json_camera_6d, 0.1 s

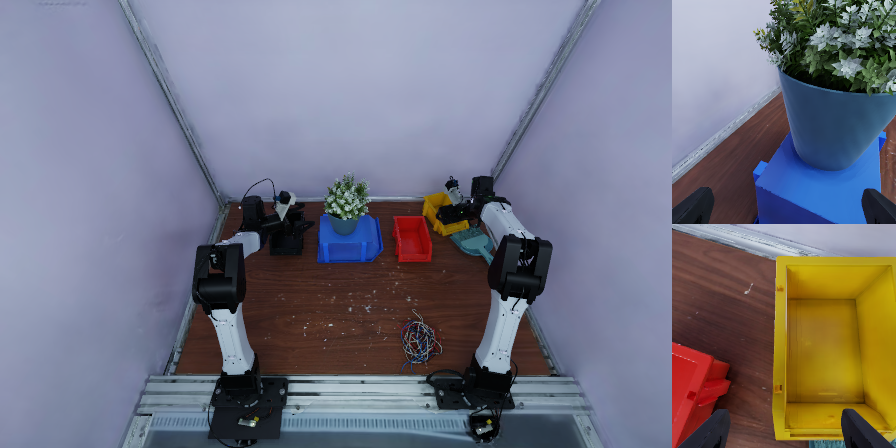R 419 -38 1021, -19 5 98, 95 -24 20, 73. L -104 -33 934, 90 -25 37, 43 68 -60, 91. Camera 881, -1 -64 -77
{"right": {"position": [0.419, -0.038, 1.021], "rotation": [-0.243, -0.970, 0.004, 0.951, -0.237, 0.198], "gripper": 0.073}, "left": {"position": [-0.104, -0.033, 0.934], "rotation": [0.103, -0.693, -0.714, 0.430, 0.678, -0.596], "gripper": 0.091}}

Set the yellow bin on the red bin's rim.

{"right": {"position": [0.413, -0.036, 1.044], "rotation": [-0.237, -0.971, 0.005, 0.953, -0.232, 0.193], "gripper": 0.040}, "left": {"position": [-0.104, -0.033, 0.935], "rotation": [0.103, -0.693, -0.714, 0.430, 0.678, -0.596], "gripper": 0.091}}
